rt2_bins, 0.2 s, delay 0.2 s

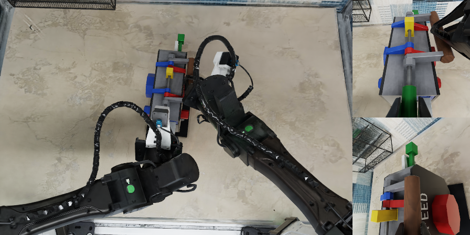R 372 -44 231, 74 40 -54, -6 -76 -64, 18. L 256 21 230, 88 -7 -48, -8 -100 0, 16. Camera 33 -11 1002, 30 0 -95, 3 -100 1

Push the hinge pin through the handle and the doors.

0 128 128 128 128 128 128 255 129 128 128 128 128 128 217
